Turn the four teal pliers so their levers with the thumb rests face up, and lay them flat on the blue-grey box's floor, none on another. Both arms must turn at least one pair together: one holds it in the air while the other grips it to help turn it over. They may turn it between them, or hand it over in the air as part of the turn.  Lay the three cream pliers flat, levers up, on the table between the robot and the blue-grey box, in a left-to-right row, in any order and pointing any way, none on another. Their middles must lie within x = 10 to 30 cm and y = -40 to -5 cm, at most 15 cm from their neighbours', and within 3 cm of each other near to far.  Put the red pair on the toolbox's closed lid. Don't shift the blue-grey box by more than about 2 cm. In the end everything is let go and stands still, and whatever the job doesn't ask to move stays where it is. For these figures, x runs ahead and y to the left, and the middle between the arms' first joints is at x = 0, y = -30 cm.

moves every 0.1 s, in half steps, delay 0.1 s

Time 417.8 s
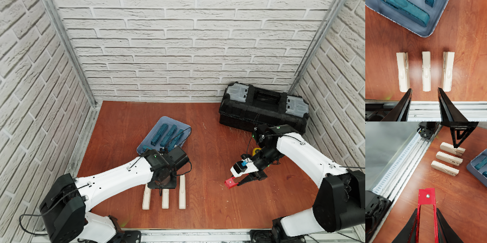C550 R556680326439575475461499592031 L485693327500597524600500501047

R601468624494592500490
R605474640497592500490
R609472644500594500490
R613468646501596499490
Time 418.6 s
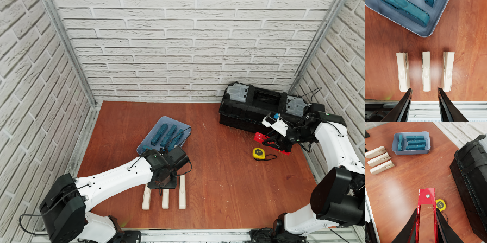C550 R589667363445575536555500584031 L485693327500597524600500501048

R639464641503608497490
R645464641504608496490
R643468640506608495490
R642470638506608495490
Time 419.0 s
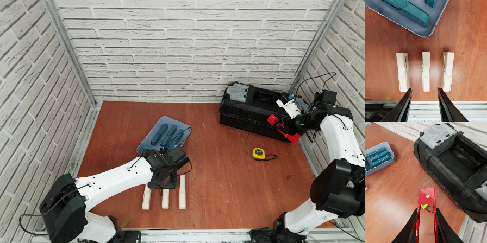C550 R604663380467577555587503549031 L485693327500597524600500501048

R641476637505606493490
R641476637506604492490
R634492635505598490490
R630506628502594490490
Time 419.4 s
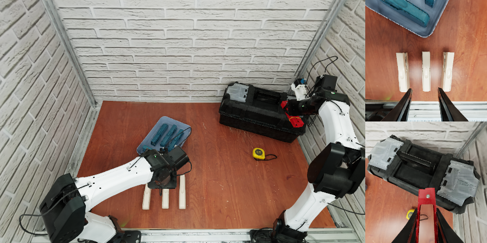C550 R621660400495579561600503504031 L485693327500597524600500501048

R614526618505574490490
R596540607509554489490
R573532582515534489490
R555512571520520487490
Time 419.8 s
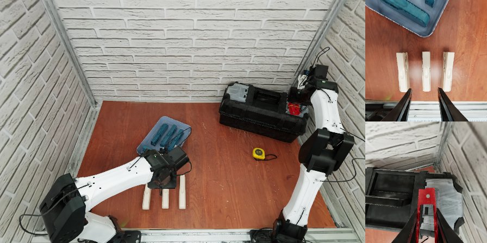C550 R633666417514580559596503474031 L485693327500597524600500501048

R541500547520512487490
R534494531520510484490
R532496522517510487490
R529494514515510486490
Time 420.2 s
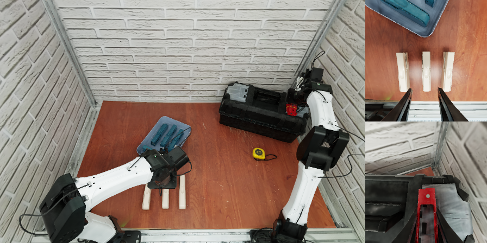C550 R636671421516579560596503470031 L485693327500597524600500501048

R528490512512508489490
R528496510509508489490
R528498510506508489490
R528500510505508490490
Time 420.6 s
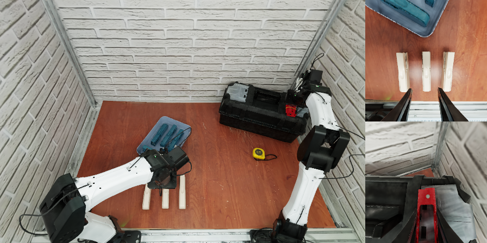C550 R636672422517577561595503470030 L485693327500597524600500501048

R527498508505508490521
R527498508505508490521
R527498508505508490519
R527498508505508490500
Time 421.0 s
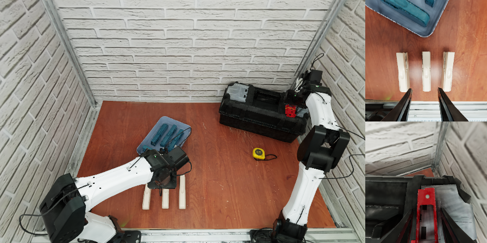C550 R636672422517577561595503470050 L485693327500597524600500501048

R528496510506508489500
R525496509506508492500
R517482495502506493500
R505466479496504498500
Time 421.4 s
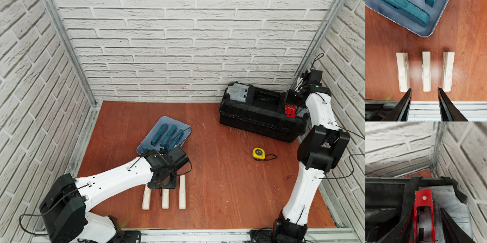C550 R637672422520577561595500468050 L485693327500597524600500501048

R492438459492502500500
R484410444489502502500
R483404450491500503500
R486414456494500503500
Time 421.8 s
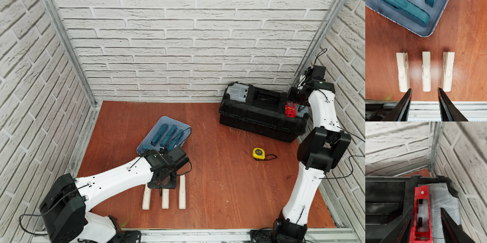C550 R637664419521578559594499467050 L485693327500597524600500501048

R490432468500500500500
R494450481503500500500
R496472487
R499478493
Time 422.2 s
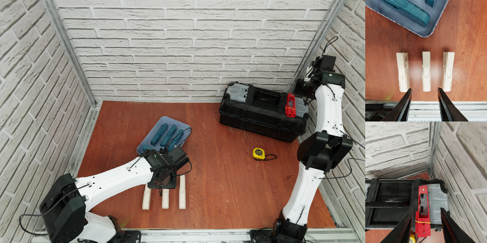C550 R636651416522575562594499467050 L485693327500597524600500501048

R497494494
R497504494
R499504496
R500504497
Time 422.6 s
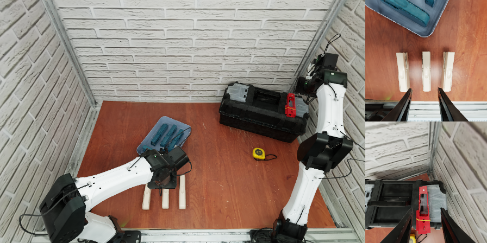C550 R636649415523575563594499467050 L485693327500597524600500501048

hold
hold
R500504500
R499506501
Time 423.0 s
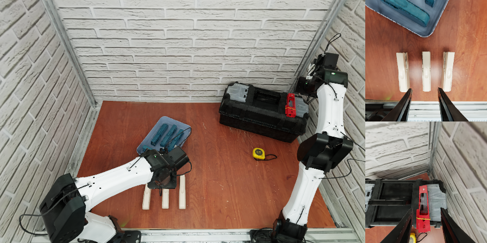C550 R636649415522575562594499467050 L485693327500597524600500501048

R499504501
R499504501
R500504500
hold
hold
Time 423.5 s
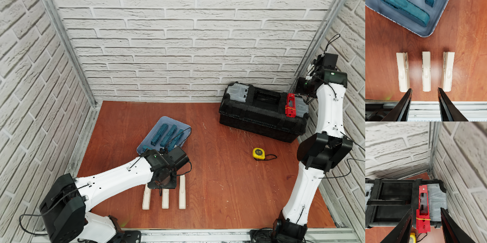C550 R636650415522576562594499467050 L485693327500597524600500501048

hold
hold
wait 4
R500496500
R500494500
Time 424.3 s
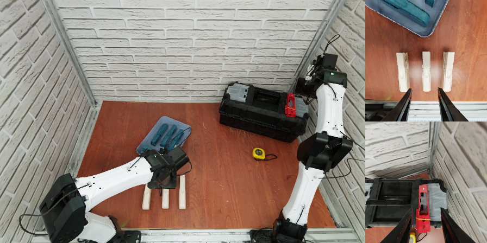C550 R636650415522576561594499467050 L485693327500597524600500501048

R500494500
R500494500
R500494500
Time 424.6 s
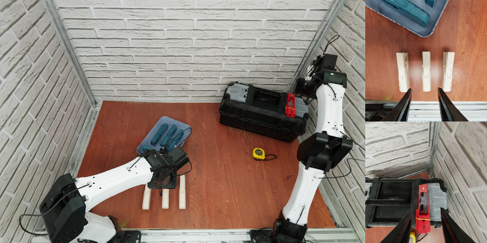C550 R636651415522576561594499467050 L485693327500597524600500501048

done
